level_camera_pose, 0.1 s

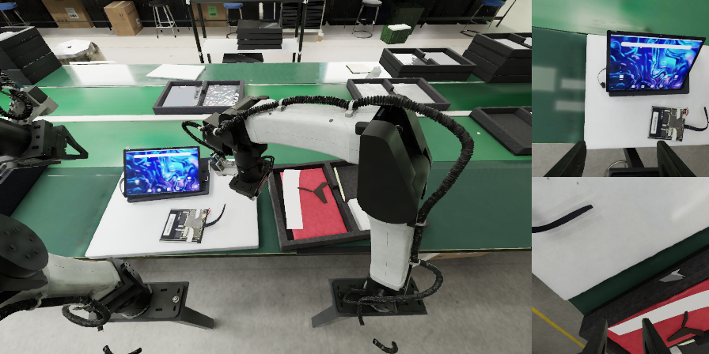R -32 469 320, 5 100 6, 43 -7 90, 31. L -422 323 313, 10 89 44, 98 -15 10, 60. Camera 588, 0 78 62, 100 0 0
R492617330505600506543493590031 L394581328510589544598485510060

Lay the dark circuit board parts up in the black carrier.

R474616322502600500526499596032
